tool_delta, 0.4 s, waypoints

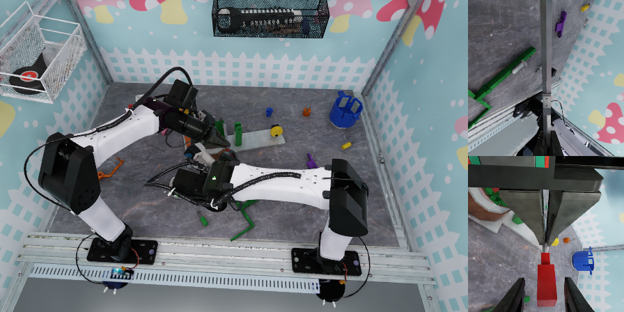R -6 633 415, 16 43 89, 52 -80 29, 35. L -19 645 474, 83 56 -8, 55 -77 31, 5. Camera 845, 1 83 56, 100 -1 0

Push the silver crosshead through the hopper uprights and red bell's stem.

R501502504504502503499 L500500500500500500495
